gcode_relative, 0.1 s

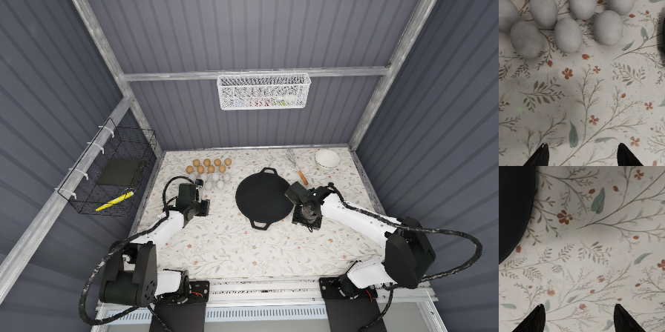R 223 -174 101, 18 -9 -98, -34 -94 2, 55. L 328 260 86, 60 -10 -79, -18 -98 -1, 56. Camera -132 45 890, 64 0 -77, -2 -100 -2

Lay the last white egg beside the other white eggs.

T1 G91 G1 X0.0 Y0.0 Z0.0 A0.0 B0.0 C0.0 S55.8
T2 G91 G1 X0.0 Y0.0 Z0.0 A0.0 B0.0 C0.0 S56.2
